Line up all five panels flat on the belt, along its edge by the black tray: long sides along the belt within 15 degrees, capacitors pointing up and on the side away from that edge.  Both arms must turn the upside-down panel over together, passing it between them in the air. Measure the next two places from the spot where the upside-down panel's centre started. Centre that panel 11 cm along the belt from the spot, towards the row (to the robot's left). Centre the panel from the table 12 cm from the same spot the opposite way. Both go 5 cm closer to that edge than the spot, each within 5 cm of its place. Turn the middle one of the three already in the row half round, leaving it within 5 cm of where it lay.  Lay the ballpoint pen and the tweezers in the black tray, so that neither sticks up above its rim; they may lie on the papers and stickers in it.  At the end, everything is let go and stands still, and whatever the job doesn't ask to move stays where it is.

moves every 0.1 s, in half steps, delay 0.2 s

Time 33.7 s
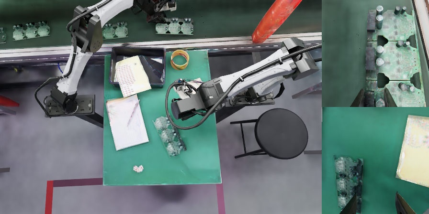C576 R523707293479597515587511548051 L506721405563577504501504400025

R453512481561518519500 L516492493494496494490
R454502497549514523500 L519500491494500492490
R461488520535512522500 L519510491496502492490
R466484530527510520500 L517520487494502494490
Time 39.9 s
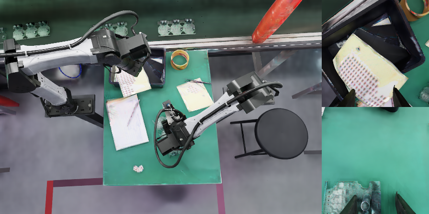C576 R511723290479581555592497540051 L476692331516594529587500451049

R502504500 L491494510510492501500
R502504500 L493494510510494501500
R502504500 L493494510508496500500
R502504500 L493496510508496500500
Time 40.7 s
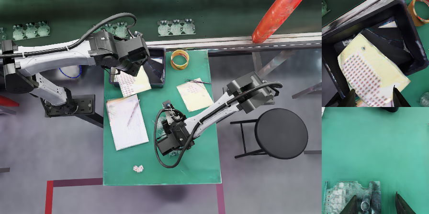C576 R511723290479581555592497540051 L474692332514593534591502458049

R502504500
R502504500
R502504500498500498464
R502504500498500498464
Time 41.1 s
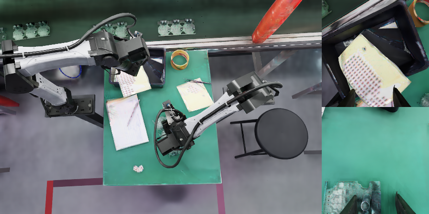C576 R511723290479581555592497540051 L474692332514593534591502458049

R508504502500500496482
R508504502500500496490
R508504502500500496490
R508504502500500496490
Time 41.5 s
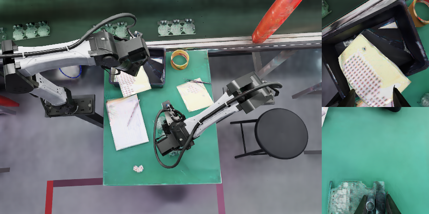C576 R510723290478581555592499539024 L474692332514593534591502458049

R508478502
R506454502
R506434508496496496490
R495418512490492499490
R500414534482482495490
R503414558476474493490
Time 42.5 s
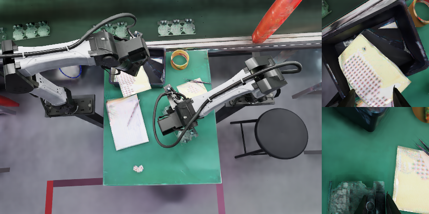C576 R518712305491588547585482549024 L474692332514593534591502458049

R542446608474436495490 L490524421500496500500
R536450604478436501490 L489530401504492498500
R532458602484438507490 L486536383506488496500
R530462604485440513490 L485540381508484494500
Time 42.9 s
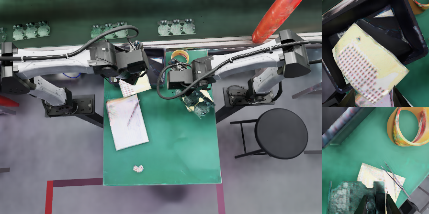C576 R528707327493595531571483568024 L473695321514593533589503454049

R528464602491442518490 L486550387508480492500
R527466600495444522490 L486562393509476490500
R523470597499444526490 L487576415510474493500
R524472601502446528490 L484588433510474497500
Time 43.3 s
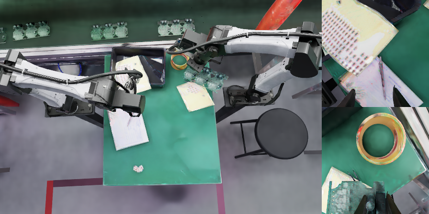C576 R535705347488597520557491582024 L471701298516593534588503453049

R524474605508446531490 L488574461510478497500
R524480609512446533490 L491554477508482496500
R523488619516444535490 L496530494508486496500
R523490627522442537490 L500518502508490498500
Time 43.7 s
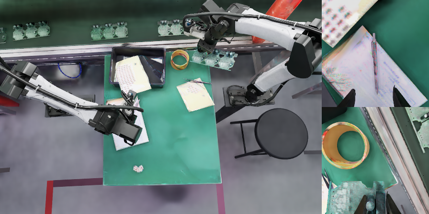C576 R543704366475596514543498590024 L468713285515591538591502459049

R518484641534438542490 L502514508508492500500
R516478649544436546490 L502512508506496502500
R513476635548440543490 L502512508506498502500
R511476619548446539490 L502510508506498502500
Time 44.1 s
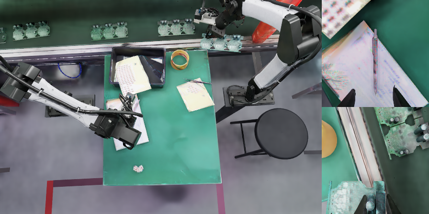C576 R552710386460591510525500597024 L468715284515591539593501463049

R499468590542456532490 L502508506
R494462572539466526490 L502506504
R487458549529476520490 L502502504
R484456535523484515490
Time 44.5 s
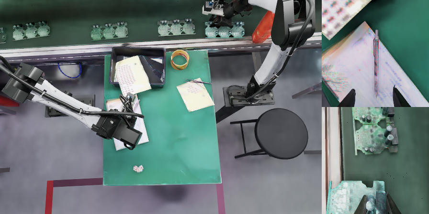C576 R557713401444582512505489599024 L468716285514590541593503464049

R486460529517490511490
R489464525514496509490
R491472526510498507490
R491478524506498504490
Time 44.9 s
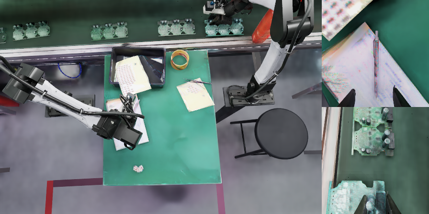C576 R557713403440579511498485599024 L468716285514590542593503464049

R491484524504498504490
R491484526504498502490
R491486526504500502490
R490486528504500502490
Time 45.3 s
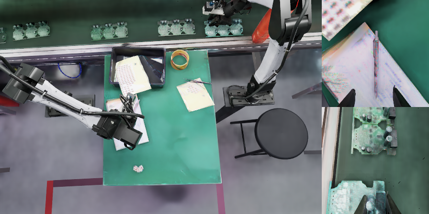C576 R557716403441580507497489599024 L468716285514590542593503464049

R492488528504500500490
R492488528504500500490
R493484526506500500490
R495482526508500500490
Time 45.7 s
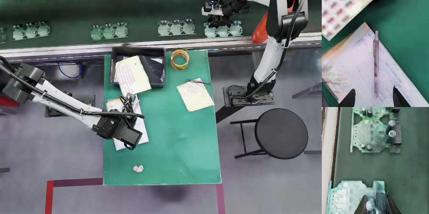C576 R557719403442581503497495600024 L468716285514590542593503464049

R495482526510500501490
R495480526512500501490
R495480524512500501490
R495480524512500501490
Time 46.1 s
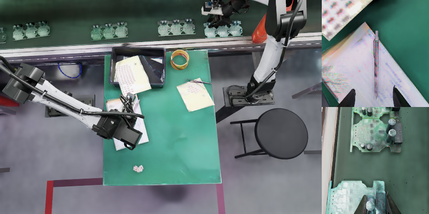C576 R557719403442582501497497600024 L468716285514590542593503464049

R495480524512500501490
R495484518508500502490
R496488508
R496490502
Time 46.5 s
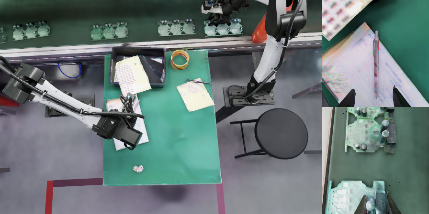C576 R557718405442582504497493600024 L468716285514590542593503464049

R496492500
R496494500
R498494500
R498494500
R498494500
R498494500
R498494500
R498494500
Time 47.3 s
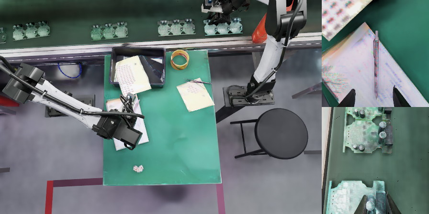C576 R557718406442581505497492600024 L468716285514590542593503463049

R500496500
R500496500
hold
hold
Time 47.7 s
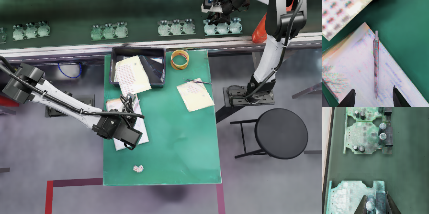C576 R556717406442581504497493600024 L468716285514590542593503463049

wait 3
R500496500502500500526 L507516516
R500496500502500500526 L516530533
R500498500502500498517 L516538545
R500504498 L513540549502502506500
R500508498 L502530532504504506500
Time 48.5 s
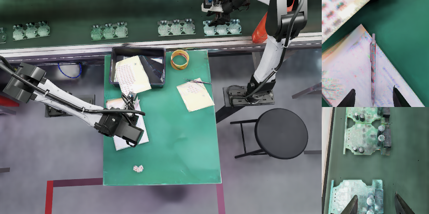C576 R556716406441581506497491600049 L470719288516590541593500464049

R502508498 L495518518502504506500
R500492498504500502500 L494516508
R500478498510500505500 L498522506
R500454496522500509500 L498528506
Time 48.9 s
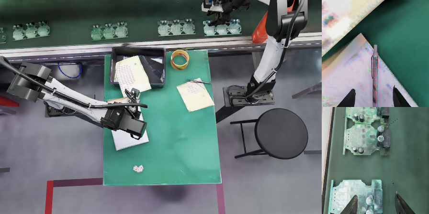C576 R556716407441581506497490599049 L471723292515590541593502463049

R500436494527500514500 L498530506
R501440488523500513500 L500522502
R501452486517500513500 L504512500
R500482470504502504487 L504508498
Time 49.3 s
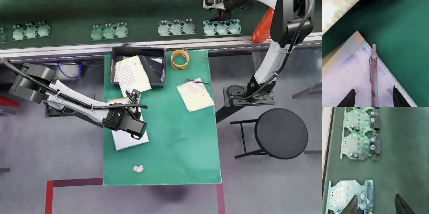C576 R555707408437576518498475597049 L471727292515590541593501462049

R498500456494504498487 L504508498
R496514434485510489493 L504506500
R493522417479512481500 L504506500
R490532389472518470500 L504506498
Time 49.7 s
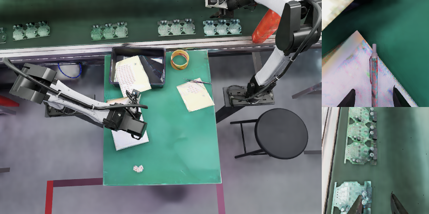C576 R555700404435572523498468595037 L471727292515590541593501462049

R493538375470522462500 L504508500
R496542360470526456500 L504508500
R500544356473530452500 L504506500
R506546354475532453500 L504506500
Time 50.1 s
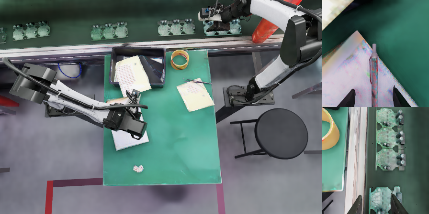C576 R549702385445582515496479598037 L471727292515590541593501462049

R508546356477532453500 L504508498
R510546360480534455500 L504506500
R509542364486534457500 L504506500
R513538379490532461500 L504506498
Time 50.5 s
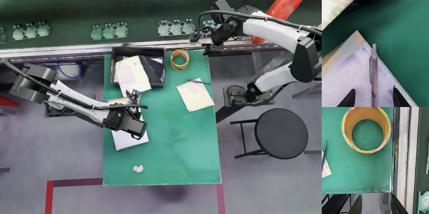C576 R545707358465594506497493600037 L471727292515590541593501462049

R514534391494532466500 L504506498
R516530423498530472500 L504506500
R517526447501526478500 L504508500
R519520481503522484500 L504506498
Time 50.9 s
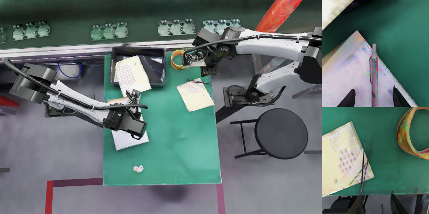C576 R543711335482598501501499600037 L471727292515590541593501462049

R522520497503518486500 L504506498
R522518505503512486500 L504506500
R522518503503508488500 L504508500
R520518503503506488500 L504508498
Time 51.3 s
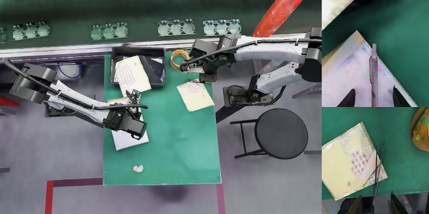C576 R542712331485599502509499600037 L471727292515590541593501462049

R520518503503504488500 L504506500
R516516503503502490500 L504508500
R512512503500502492500 L504508500
R508508500 L504506500
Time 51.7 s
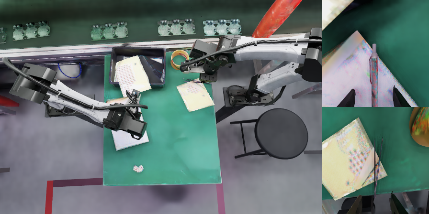C576 R544713331487599503511498599037 L471727292515590541593501462049

R504504500 L504506498
L504508498
L504508500
L504506500
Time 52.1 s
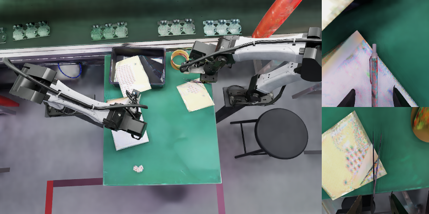C576 R545714331490599504512498599037 L471727292515590541593501462049

L504506500502498502460
L504506500500498502460
L504508498500498502472
L506502498498498502491
L504502496498498502492
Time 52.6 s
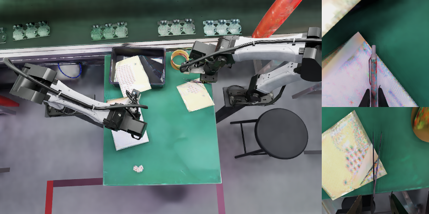C576 R545714331490599504512498599037 L471727293515590542593502462009

L504502496498498502493
L504502496498498502493
R515494515 L508480492
R532488532 L511456487
R555478555 L513424479
R564466568502494506500 L516400471494498492492
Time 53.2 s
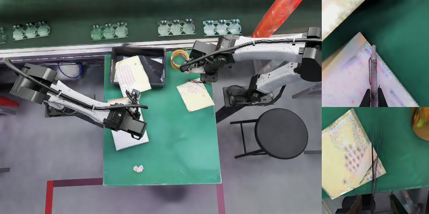C576 R546714332492600503513498599037 L470726293513590543592505462008

R553468557504490508500 L521380477493496488492
R536474540504484508500 L529366488491496485492
R515482519502484508500 L544386530485492487492
R502486508502486508500 L556412569480488491492
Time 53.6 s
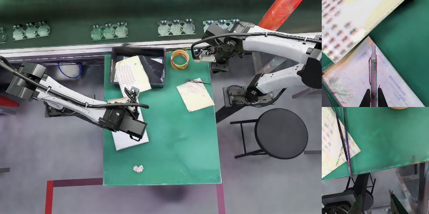C576 R558711343494600504518497598037 L470713292509589544592509463008

R492488502502490508500 L564444612476486499492
R492488502500494508500 L567466626474490503492
R492488502500496508500 L571486632474494507492
R490488501500498508500 L569494632471496508492
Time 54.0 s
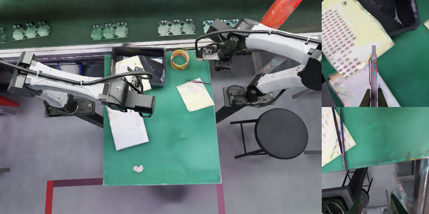C576 R560711344493600504513497599037 L479700306509592537596501473008

R490488499502498508500 L571492626472498506492
R492490502 L571488622472498502492
R494492502 L561504595476500499492
R496496502 L550522573480500497492
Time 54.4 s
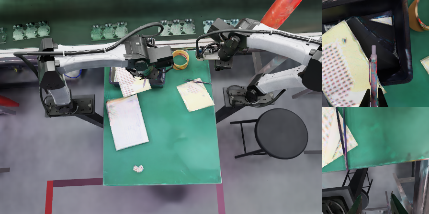C576 R559710344491600503512498599037 L490699330500597526598504482008

R498496504 L528556534486502497492
R498496504 L517580513490502497492
R498496504 L504592500492502500492
R498496504 L492598500492502504492
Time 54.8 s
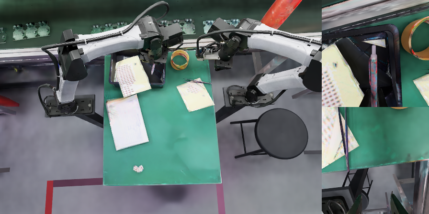C576 R559709344490599503511498599037 L497705343500598519599503484008

R498498502 L492584502494500504492
L492570502494500504492
L496542502496498504492
L500522502
